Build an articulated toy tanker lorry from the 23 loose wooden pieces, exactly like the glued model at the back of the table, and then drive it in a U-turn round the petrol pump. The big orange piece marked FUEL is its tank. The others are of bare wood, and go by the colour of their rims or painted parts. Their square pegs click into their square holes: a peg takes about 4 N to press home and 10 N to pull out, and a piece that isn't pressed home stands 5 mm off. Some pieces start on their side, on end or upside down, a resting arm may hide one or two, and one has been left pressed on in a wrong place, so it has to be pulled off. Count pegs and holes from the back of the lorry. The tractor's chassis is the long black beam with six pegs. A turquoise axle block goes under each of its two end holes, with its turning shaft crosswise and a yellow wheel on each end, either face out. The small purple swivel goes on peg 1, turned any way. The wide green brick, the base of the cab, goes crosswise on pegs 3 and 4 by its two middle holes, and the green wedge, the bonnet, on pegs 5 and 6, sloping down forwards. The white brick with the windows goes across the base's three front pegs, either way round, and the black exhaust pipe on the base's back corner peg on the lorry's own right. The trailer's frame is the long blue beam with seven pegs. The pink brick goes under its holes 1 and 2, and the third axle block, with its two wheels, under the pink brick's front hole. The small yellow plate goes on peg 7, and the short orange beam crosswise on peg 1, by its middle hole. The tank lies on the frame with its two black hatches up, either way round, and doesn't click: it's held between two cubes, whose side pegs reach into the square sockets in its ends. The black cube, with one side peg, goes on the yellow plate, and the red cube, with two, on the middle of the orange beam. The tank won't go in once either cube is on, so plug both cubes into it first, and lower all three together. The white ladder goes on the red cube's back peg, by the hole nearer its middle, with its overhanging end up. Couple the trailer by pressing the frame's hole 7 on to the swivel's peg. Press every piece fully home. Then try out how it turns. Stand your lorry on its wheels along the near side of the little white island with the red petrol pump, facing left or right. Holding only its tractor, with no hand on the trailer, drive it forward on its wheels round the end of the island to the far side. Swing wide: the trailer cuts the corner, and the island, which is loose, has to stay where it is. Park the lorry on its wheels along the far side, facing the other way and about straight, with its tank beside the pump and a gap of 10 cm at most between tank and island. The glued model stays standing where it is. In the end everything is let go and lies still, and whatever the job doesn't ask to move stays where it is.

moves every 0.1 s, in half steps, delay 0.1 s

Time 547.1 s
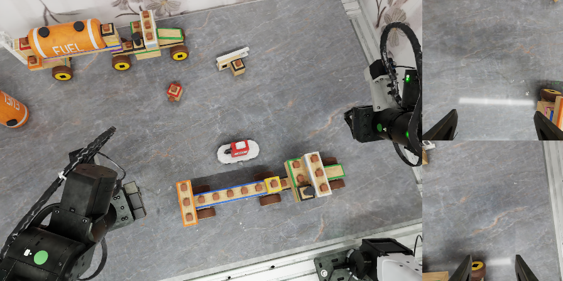C574 R582655310494587550599499514049 L452655266499593538595489531089

L450514534516506493500
L453512539519508496500
L450510544521508496500
L432512549525504497500
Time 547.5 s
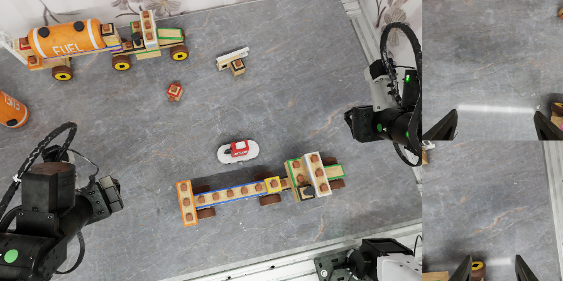C574 R582655310494587550599499514049 L440657270498590543593486533089

L448508542521504496500
L453506547523506499500
L450504553526506502500
L432510559528502504500
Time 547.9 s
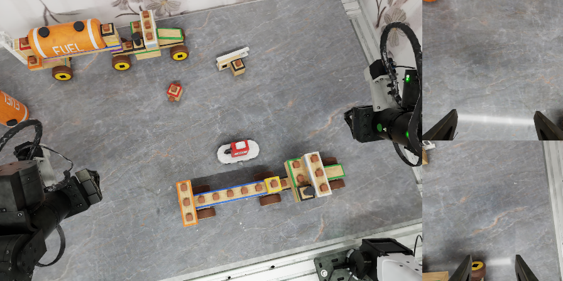C574 R582655310494587550599499514049 L430657275496586551592484535089

L446514550522504503500
L447514554522504505500
L444510560525504507500
L429510563527502510500
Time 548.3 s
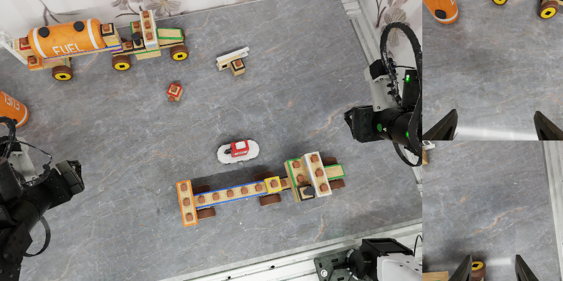C574 R582655310494587550599499514049 L420657280491581558592483537089

L444510553523502507500
L445506556523502509500
L442504561524502511500
L428506566525500516500
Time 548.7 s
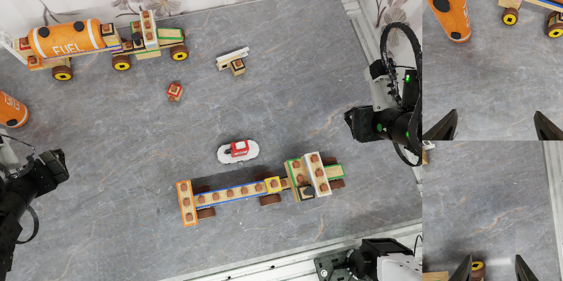C574 R582655310494587550599499514049 L410658287486575564591484538089

L441502557522500513500
L439494563523500515500
L432486569527500518500
L418486578528496522500
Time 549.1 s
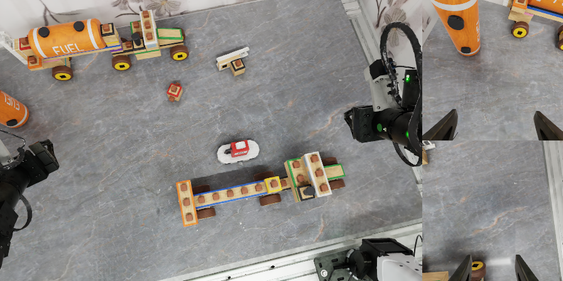C574 R582655310494587550599499514049 L401661293480571568591487540089

L431482565524498520500
L432478569524498520500
L427478572524496522500
L418482578524494523500
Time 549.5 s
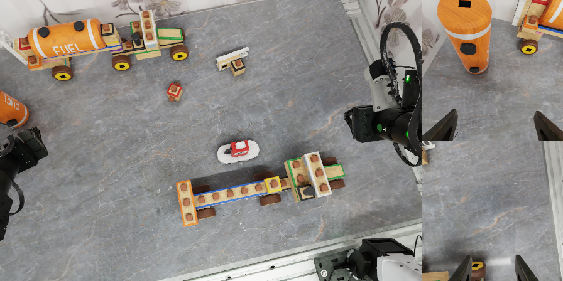C574 R582655310494587550599499514049 L393661301474565572590490542089

L417490574520494523500
L424490568520494523500
L431490563518496520500
L452490545515498516500
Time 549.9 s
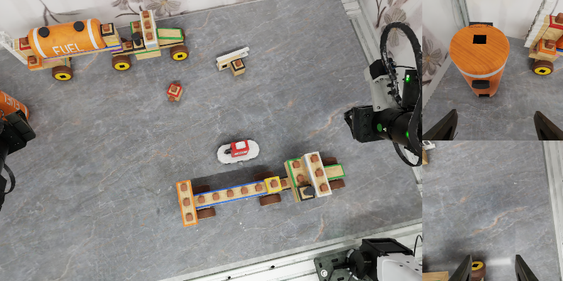C574 R582655310494587550599499514049 L383661310466558574589494545089

L457496538513498515500
L462500535512498513500
L462504535512498513500
L465506531510500510500
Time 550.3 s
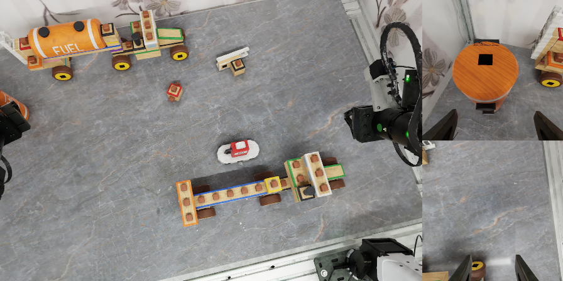C574 R582655310494587550599499514049 L378661315462555575588497547089

L468502526508500510500
L470502524509500508500
L475506523509500508500
L477514520509502506500
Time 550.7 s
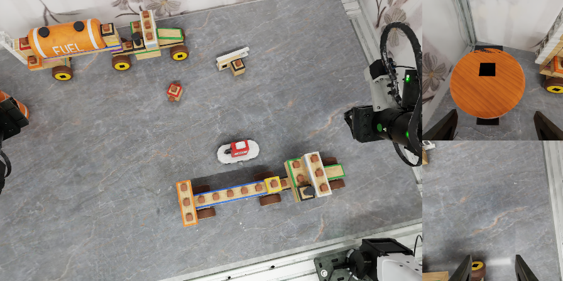C574 R582655310494587550599499514049 L376662318461553575588498547089

L477518520507502506500
L480512516507502506500
L481504514507502506500
L481498512509502506500
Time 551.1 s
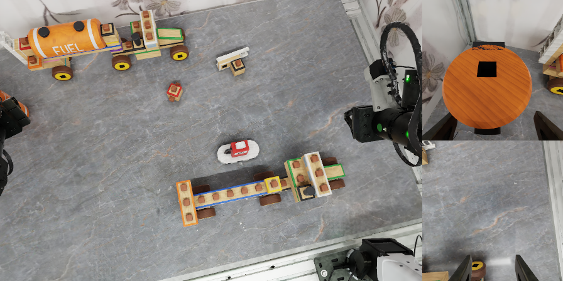C574 R582655310494587550599499514049 L376665319461554575588498547089

L481498512509502506500
L483500513509502506500
L483502511507502506500
L486502509505502505500
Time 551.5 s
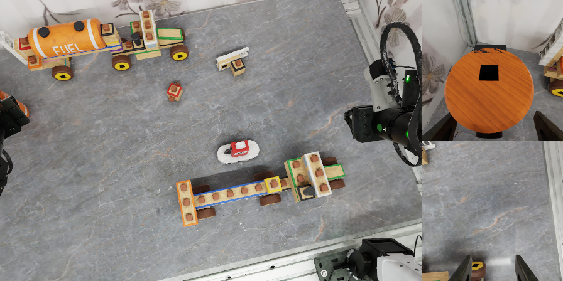C574 R582655310494587550599499514049 L374665319460552575588499548089

L492496509505502503500
L498492508505502503500
L501492506
L503498503
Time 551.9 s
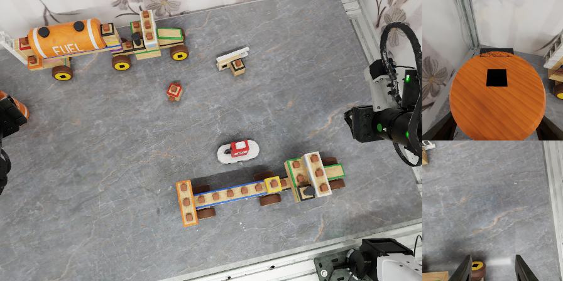C574 R582655310494587550599499514049 L373665320459550576588500548089

L504502501
L504504499
L502504498
L502506498
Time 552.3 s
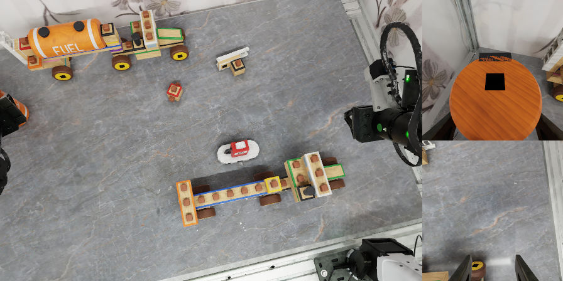C574 R582655310494587550599499514049 L373664320459549577588500547089

L502504498
L502504498
L502504498
L502504498
L502504498
L499516504
L496526509
L494526511
L493518513500500500500
L493504515
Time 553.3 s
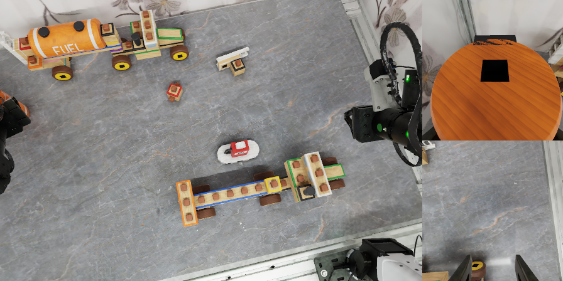C574 R582655310494587550599499514049 L373670321460552575588500547089

L490498516
L492500517
L493504515504500501500
L493504515
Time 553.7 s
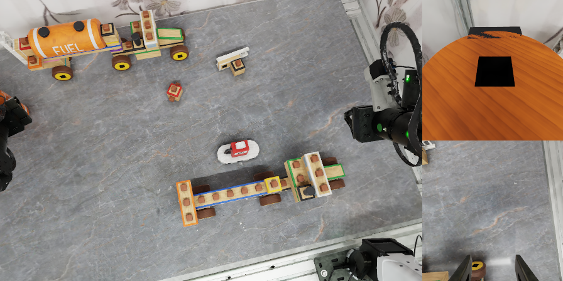C574 R582655310494587550599499514049 L372672322460552575588500547089

L493500513
L494494509
L494492507
L494488507
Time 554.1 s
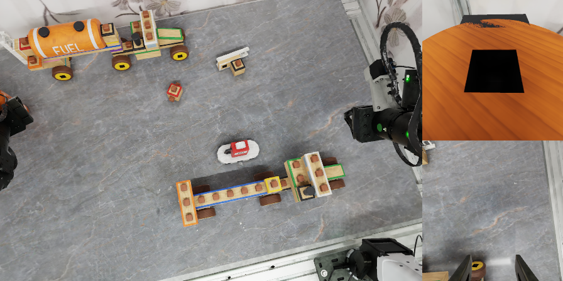C574 R582655310494587550599499514049 L371674323460553575588500547089

L494488507
L494488507
L497490505
L498494502
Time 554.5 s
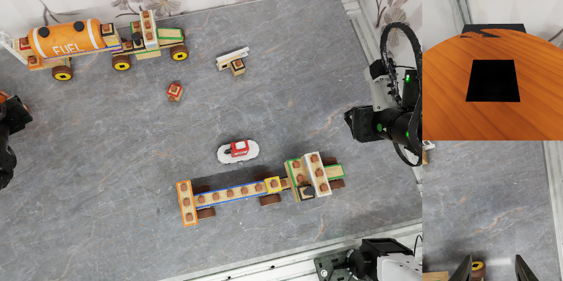C574 R582655310494587550599499514049 L371672324460551576588500547089

hold
hold
L498502498498500500460
L498502498498500500460
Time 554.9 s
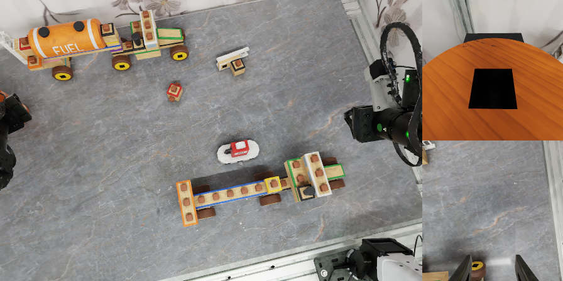C574 R582655310494587550599499514049 L371672324460550576588500547081

L500504498498500500460
L500502498498498500460
L500502498498498500460
L500504498498500500460
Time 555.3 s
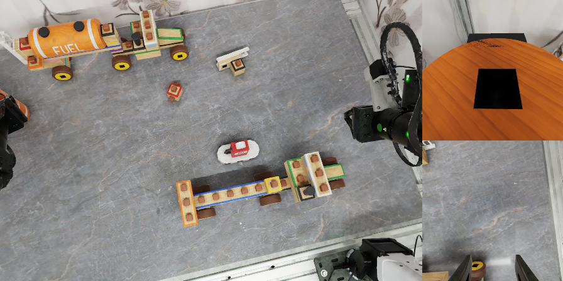C574 R582655310494587550599499514049 L371672324460550576588499547070

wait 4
L500486498
L500470498
L513452495499498487490
L527436489501498478490
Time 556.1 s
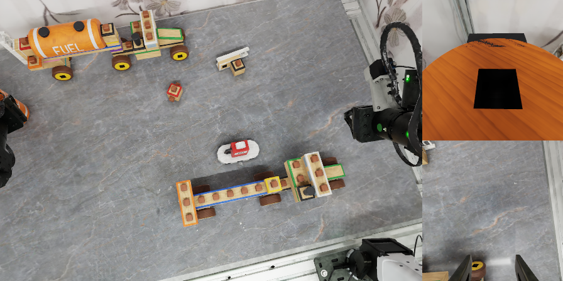C574 R582655310494587550599499514049 L371672324460552576588499547070

L551430480501496465490
L572428481505496458490
L581428485508494453490
L586432490509494451490
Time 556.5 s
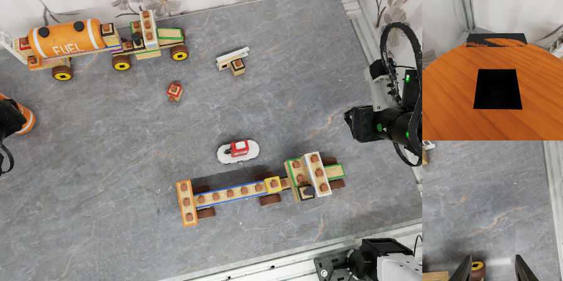C574 R582655310494587550599499514049 L376670320467563571585487551070

L588438492507492450490
L582442491507490450490
L577442492507488450490
L573440493506486452490
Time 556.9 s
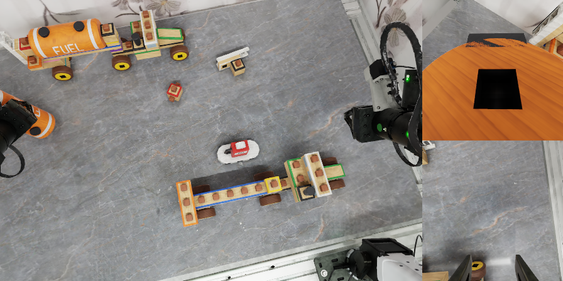C574 R582655310494587550599499514049 L387669316480572566576469557070

L573440495504486452490
L572440497502484453490
L573442495500484453490
L571446493498482453490
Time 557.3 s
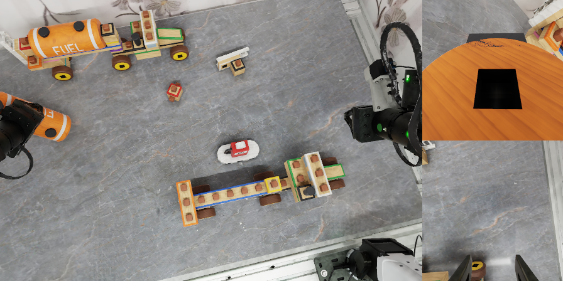C574 R582655310494587550599499514049 L396669314492579561562456565070

L572448491496482454490
L572452489494480454490
L572454489491480455490
L572458487489478455490
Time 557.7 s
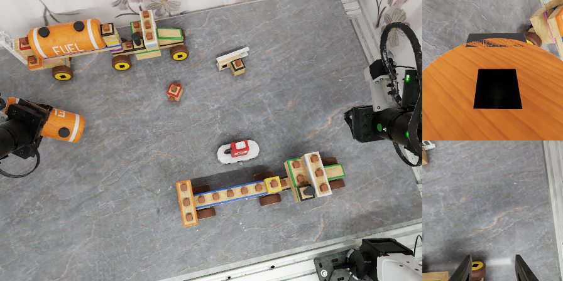C574 R582655310494587550599499514049 L405668311504584554543450575070

L572462487487478456490
L571468485485478456490
L573476483481476457490
L574482481479476457490
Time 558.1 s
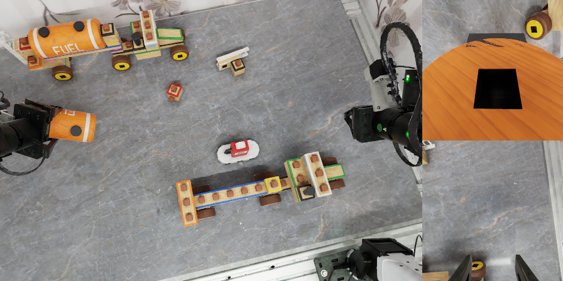C574 R582655310494587550599499514049 L413666309515587547524450583070

L576490481474476458490
L576498480472474457490
L576504478468474458490
L577506474466474458490
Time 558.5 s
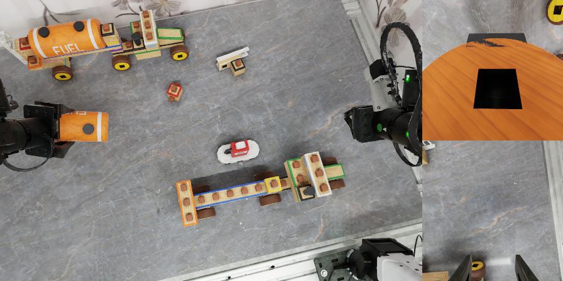C574 R582655310494587550599499514049 L422666307525588540505458591070

L579508474466472460490
L581510474465472462490
L582514473465472464490
L580520472462474465490
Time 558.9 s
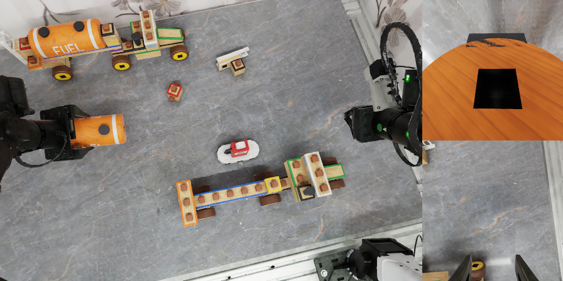C574 R582655310494587550599499514049 L432669304534589529487474596070

L571528474466474468490
L561532474467478471490
L548522478476484477490
L535526479481488482490
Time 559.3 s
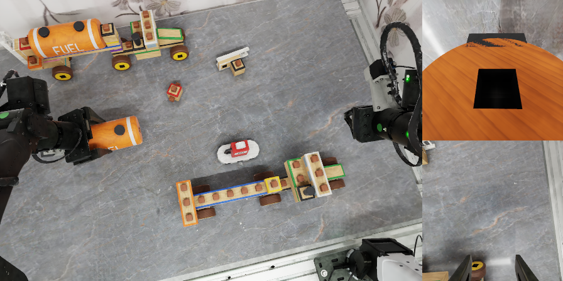C574 R582655310494587550599499514049 L439674303542588521474489596070

L529526480485492484490
L527528481486494487490
L526526483488496487490
L526518483490498488490
